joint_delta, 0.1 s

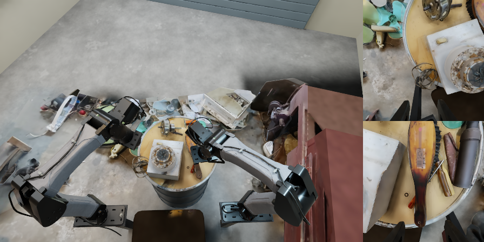R joints 43 77 59 -57 4 32, 205 -121 115, 22 12 -97, 19 -98 -7, 51. L joints -34 81 81 -75 0 -8, 242 143 198, 22 -13 -97, -44 -90 2, 37. Camera -110 -46 925, 52 0 -86, -2 -100 -2

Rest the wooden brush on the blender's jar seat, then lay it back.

R511519487534516517499 L496503499495486490499
